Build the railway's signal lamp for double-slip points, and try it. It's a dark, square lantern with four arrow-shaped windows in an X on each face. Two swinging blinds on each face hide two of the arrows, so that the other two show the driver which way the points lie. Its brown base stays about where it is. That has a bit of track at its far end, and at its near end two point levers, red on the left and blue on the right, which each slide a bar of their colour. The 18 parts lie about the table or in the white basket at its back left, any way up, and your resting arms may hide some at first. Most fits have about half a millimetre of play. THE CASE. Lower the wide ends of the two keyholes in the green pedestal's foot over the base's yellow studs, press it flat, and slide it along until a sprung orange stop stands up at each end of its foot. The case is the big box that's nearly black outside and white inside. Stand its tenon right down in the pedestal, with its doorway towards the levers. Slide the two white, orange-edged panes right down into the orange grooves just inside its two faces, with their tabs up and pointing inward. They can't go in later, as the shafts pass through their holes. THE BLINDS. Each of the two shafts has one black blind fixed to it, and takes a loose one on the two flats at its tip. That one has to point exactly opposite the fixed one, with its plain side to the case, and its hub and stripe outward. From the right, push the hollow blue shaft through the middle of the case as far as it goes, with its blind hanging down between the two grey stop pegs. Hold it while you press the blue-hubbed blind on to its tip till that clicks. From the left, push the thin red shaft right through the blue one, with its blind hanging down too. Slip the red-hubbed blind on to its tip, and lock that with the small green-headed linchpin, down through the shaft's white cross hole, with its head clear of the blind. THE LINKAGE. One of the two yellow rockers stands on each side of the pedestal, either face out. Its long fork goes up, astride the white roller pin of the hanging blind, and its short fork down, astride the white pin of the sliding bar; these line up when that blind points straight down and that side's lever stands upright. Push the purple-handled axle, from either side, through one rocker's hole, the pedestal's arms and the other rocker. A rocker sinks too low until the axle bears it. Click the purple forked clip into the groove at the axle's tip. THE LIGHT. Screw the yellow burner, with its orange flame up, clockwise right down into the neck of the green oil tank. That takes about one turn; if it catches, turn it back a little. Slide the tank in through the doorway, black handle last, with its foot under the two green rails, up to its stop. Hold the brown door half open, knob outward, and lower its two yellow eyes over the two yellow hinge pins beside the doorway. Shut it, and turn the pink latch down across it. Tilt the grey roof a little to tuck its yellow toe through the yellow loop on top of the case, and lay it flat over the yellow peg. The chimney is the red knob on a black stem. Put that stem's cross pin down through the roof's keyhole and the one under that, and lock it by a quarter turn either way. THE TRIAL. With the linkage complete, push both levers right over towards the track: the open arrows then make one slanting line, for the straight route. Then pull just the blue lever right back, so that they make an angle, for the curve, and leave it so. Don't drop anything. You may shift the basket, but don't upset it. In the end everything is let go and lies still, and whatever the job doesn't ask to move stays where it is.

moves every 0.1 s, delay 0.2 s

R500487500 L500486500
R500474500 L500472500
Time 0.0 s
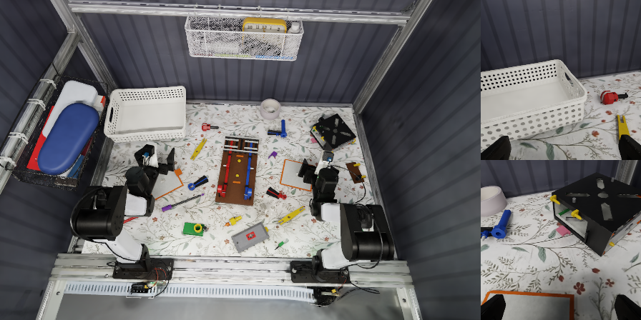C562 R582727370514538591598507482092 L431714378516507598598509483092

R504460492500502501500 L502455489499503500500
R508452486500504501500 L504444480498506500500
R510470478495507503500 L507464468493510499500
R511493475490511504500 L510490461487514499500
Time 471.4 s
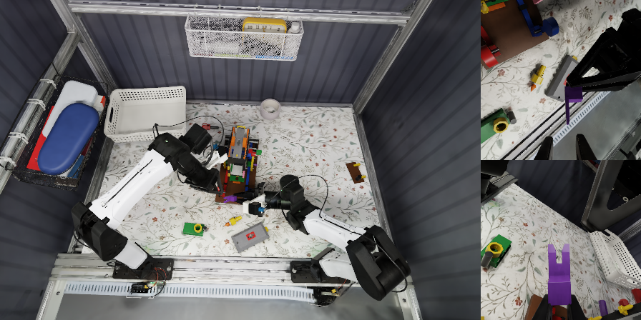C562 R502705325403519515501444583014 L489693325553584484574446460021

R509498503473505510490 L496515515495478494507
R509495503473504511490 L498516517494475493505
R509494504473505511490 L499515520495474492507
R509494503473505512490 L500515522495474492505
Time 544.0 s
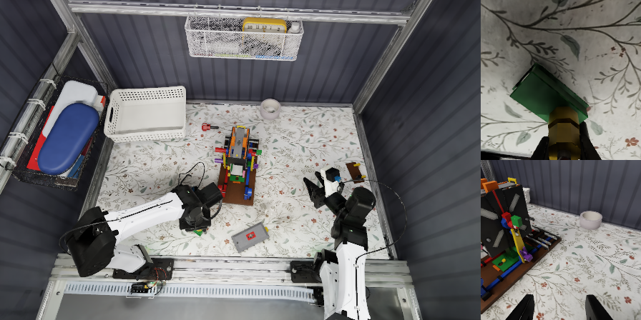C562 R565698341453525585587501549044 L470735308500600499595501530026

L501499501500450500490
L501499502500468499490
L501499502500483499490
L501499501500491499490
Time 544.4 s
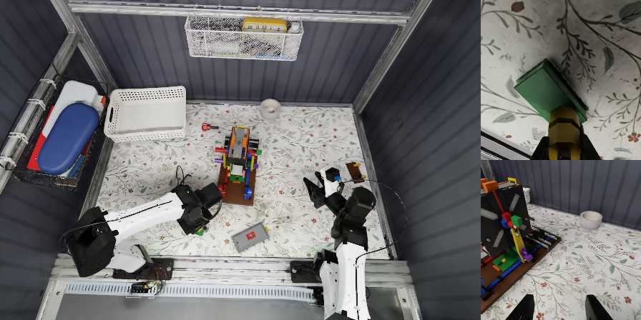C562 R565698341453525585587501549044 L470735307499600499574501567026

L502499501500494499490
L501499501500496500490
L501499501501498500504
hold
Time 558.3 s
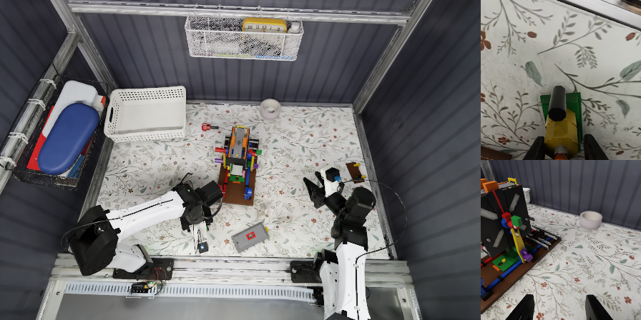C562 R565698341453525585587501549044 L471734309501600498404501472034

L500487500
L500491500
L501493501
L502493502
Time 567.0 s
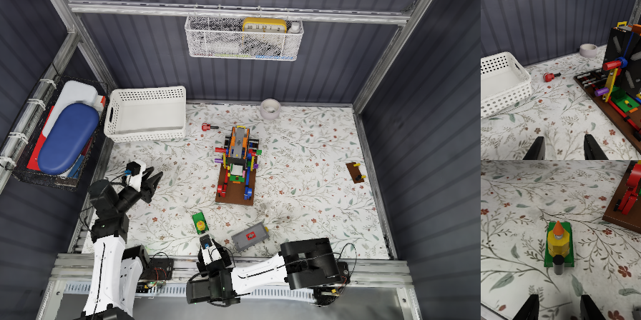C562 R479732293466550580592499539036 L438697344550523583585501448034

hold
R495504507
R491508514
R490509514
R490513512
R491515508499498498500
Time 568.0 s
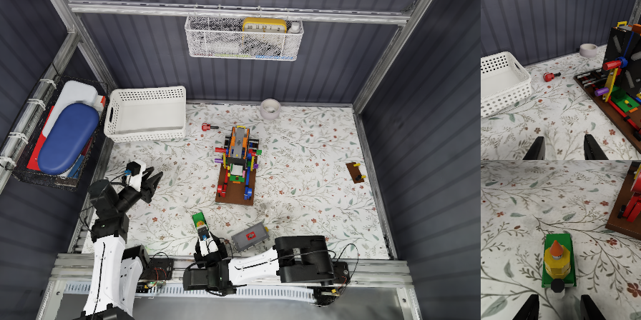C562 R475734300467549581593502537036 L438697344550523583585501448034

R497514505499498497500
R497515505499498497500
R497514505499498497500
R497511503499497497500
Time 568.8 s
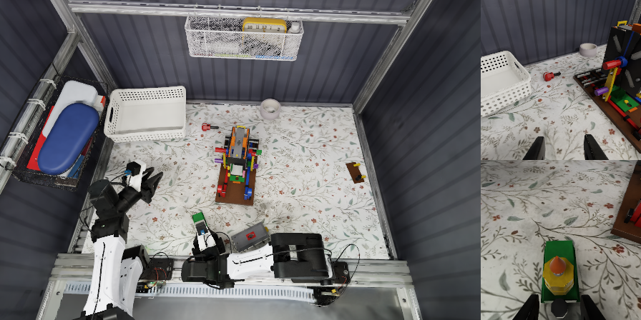C562 R473735304467549581593502537036 L438697344550524583585501448034

R501510498499498497500
R501509498499498497500
R502506498
R502504499
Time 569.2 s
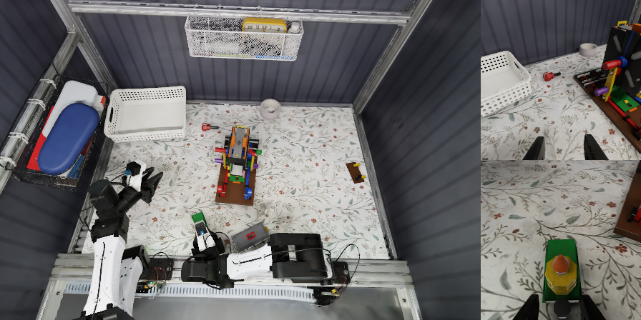C562 R473737303466550580592501538036 L438697344550524583585501448034

R502503499
hold
hold
hold
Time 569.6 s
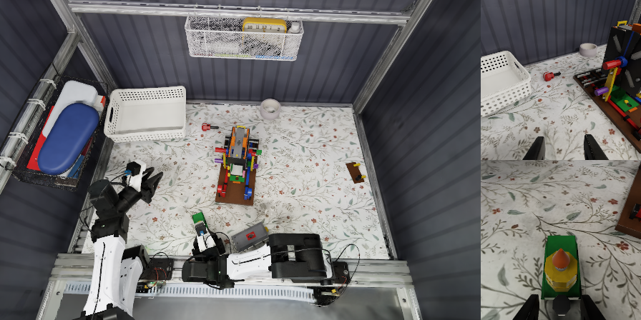C562 R474738303466551579592500539036 L438697344550524583585501448034

R501500500500500500477
R501500500500500500477
R500500500500500500487
hold
hold
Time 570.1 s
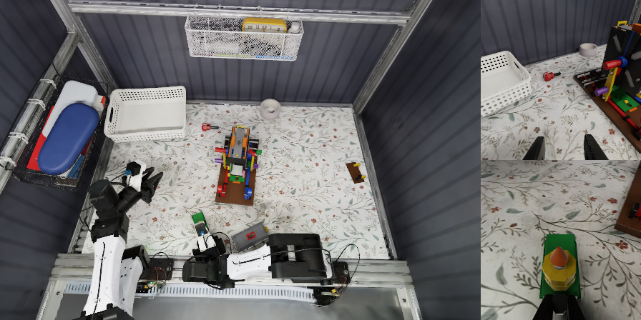C562 R474738303467551579592500539014 L438697344550524583585501448034

hold
R499499500500500500487
R499499500500500500487
R499499500500500500489
R499499500500500500489
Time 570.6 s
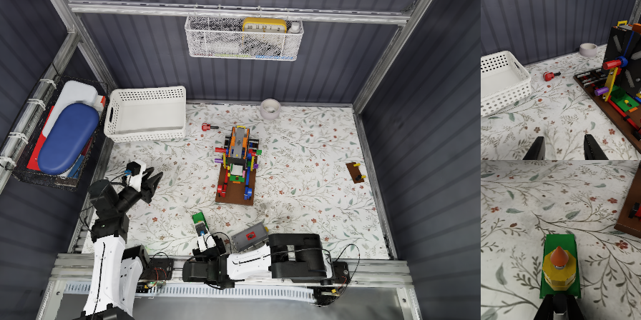C562 R474738303467551579592500539012 L438697344550524583585501448034

R499499500500500500489
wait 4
R502487501
R505475501
R519470502500506500490
R531465503499512501490
R533466504499514503490
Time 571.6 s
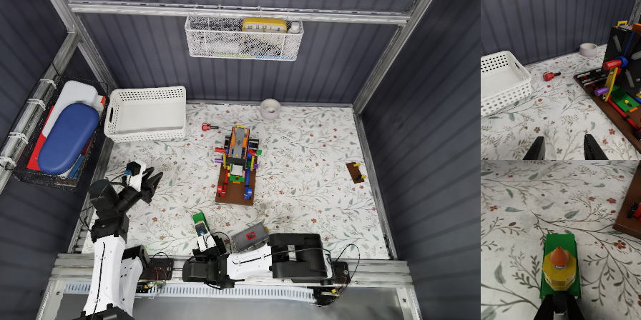C562 R476737303469552579592496539012 L438697344550524583585501448034

R540469510501518504490
R546471513503520504490
R547472515504521503490
R542466524505521504490
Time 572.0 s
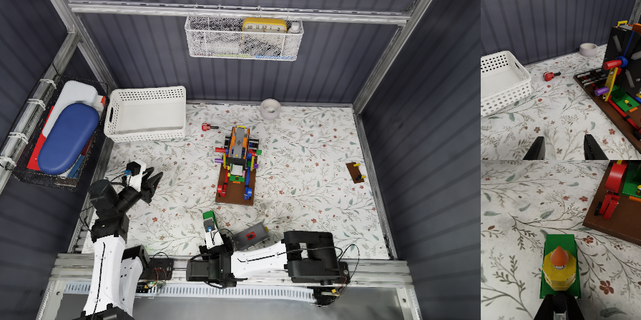C562 R487732304482557580597497524012 L438697344550524583585501448034

R535461532506522504490
R529459536507521505490
R521461538508519504490
R515465535509515503490
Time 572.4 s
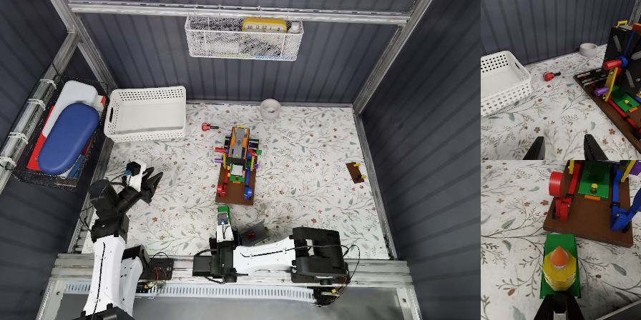C562 R495727310496557582600498507012 L438697344550524583585501448034

R510468532509513502490
R508472528509511501490
R507479521508508499490
R508485518507505498490
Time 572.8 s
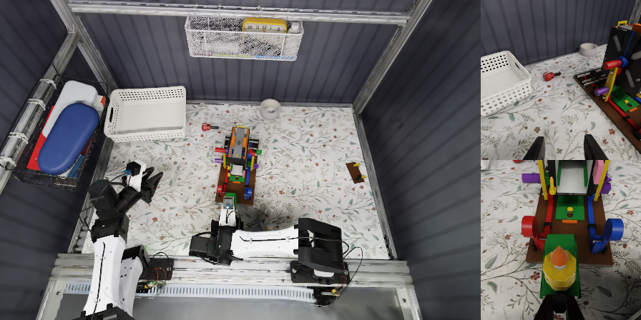C562 R497720319505556583600502492012 L438697344550524583585501448034

R508489516506503497490
R507489516506502498490
R505488515506501499490
R504488514506500499490
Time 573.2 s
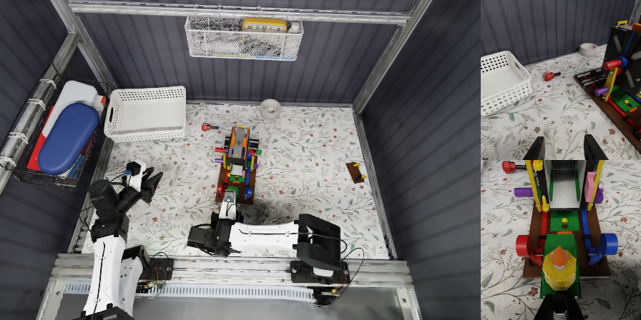C562 R498719324509555583599501488012 L438697344550524583585501448034

R504488514506500499490
R505489514506500499490
R506489511506500499490
R506489507506501499490
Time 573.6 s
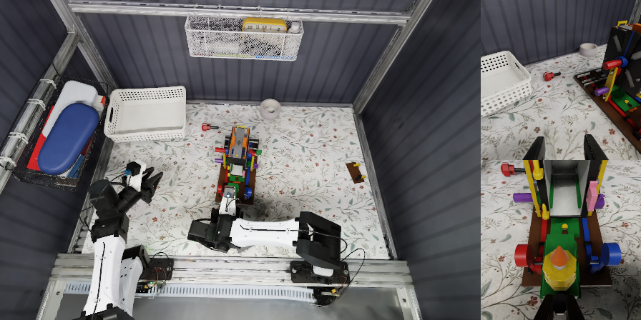C562 R498719327509555583599501488013 L438697344550524583585501448034

R506488505506501500490
R506488504506501500490
R506488504506501500490
R506488504506501500490
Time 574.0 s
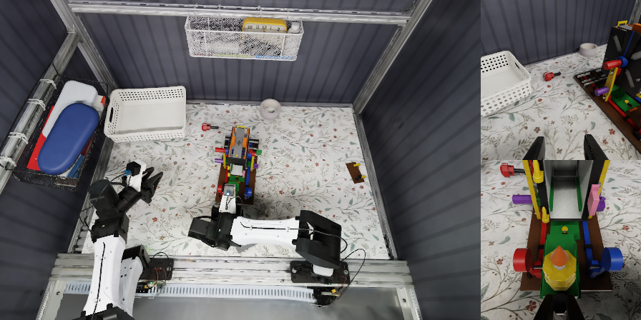C562 R498719328510554583599500489013 L438697344550524583585501448034

R506489504505501500490
R504489503504501501490
R503491502503500501490
R502495501
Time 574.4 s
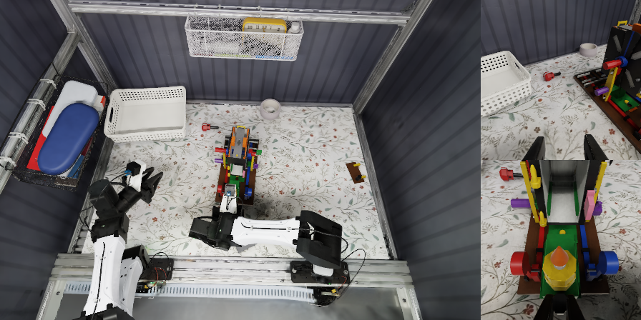C562 R499717328510552585599499488013 L438697344550524583585501448034

hold
hold
R499502500
R499502500
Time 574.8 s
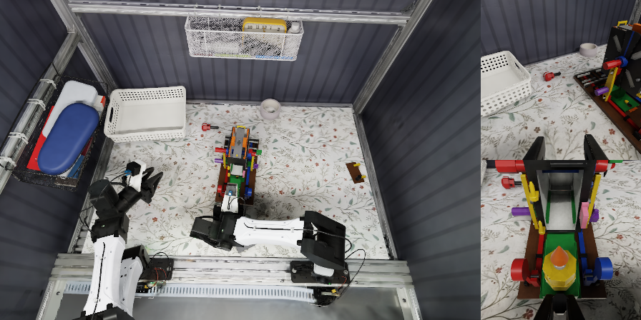C562 R500716329510550586599500488013 L438697344550524583585501448034

R499502500
R499502500
R499502500
R500502500
R500502499
R500502499
R500502499
R500502499
R500502499
R500502499
R500502499
R500502499
R500502503499501500490
R500502506499502501490
R500502507
R499502508
R498502507
R497502507
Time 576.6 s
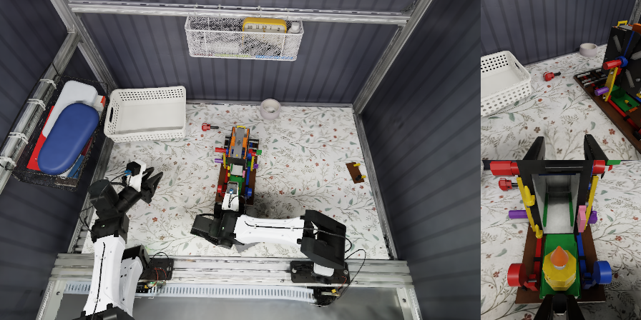C562 R501716330512550586599501486012 L438697344550524583585501448034

R497503506
R498503506
R498503504
R498503502
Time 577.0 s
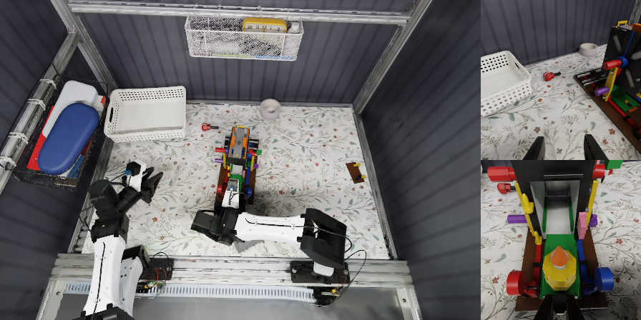C562 R501715333512549586599501486012 L438697344550524583585501448034

R497503501
R497503500
R498502500
R499502500
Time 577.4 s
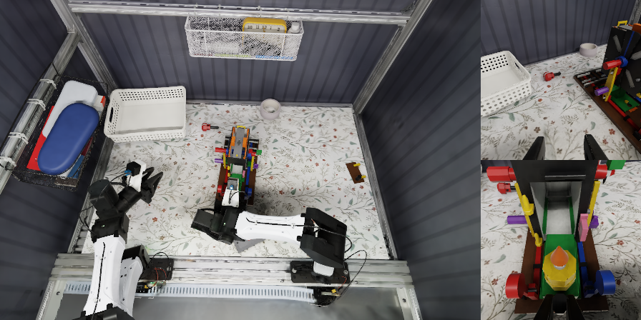C562 R501716333511550586599501487013 L438697344550524583585501448034

hold
hold
R500500504499500500490
R501499506
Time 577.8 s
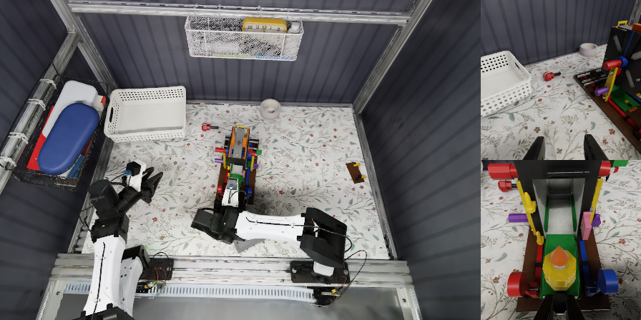C562 R500716333511551586599501487013 L438697344550524583585501448034

R501499507498500500490
R500501504
R499503501498499500490
R499504499
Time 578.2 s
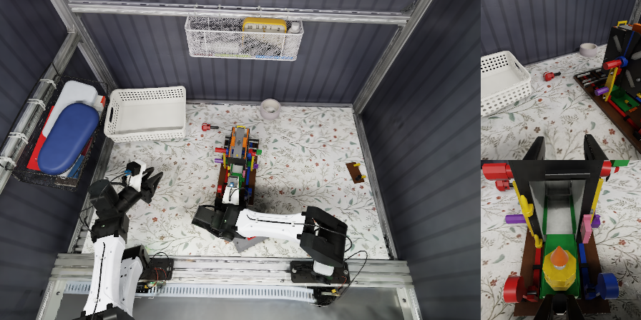C562 R501716335511552585599500487013 L438697344550524583585501448034

R499507498497499500490
R499507497
R499506497
R499506498
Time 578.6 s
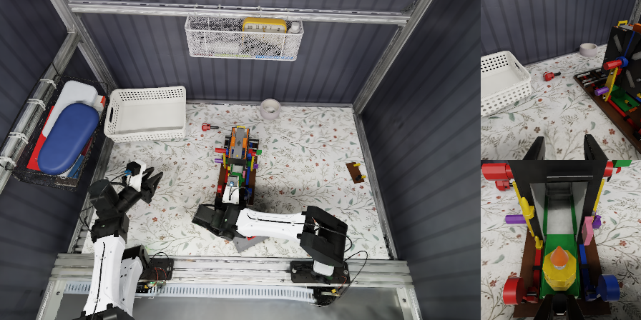C562 R501717335511552585599500487012 L438697344550524583585501448034

R499506498
R499506497
R499506497
R499506498
R499506498
R499506498
R499505498
R500505498
R500504498
R500504498
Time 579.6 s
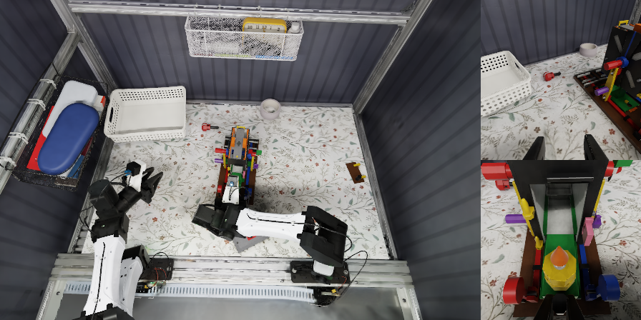C562 R501717335511552585599500487013 L438697344550524583585501448034

R500504498
R500504498
R500504501
R500504503
R501504506
R501504507
R501504509
R501503509500500499490
R501503507
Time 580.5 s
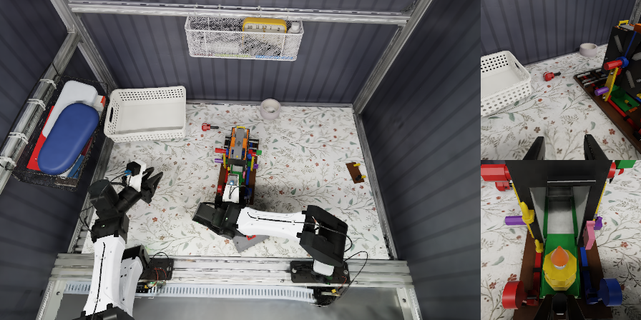C562 R501717337511552585599500487012 L438697344550524583585501448034

R501502507
R501502508501500499490
R501502507
R501501508
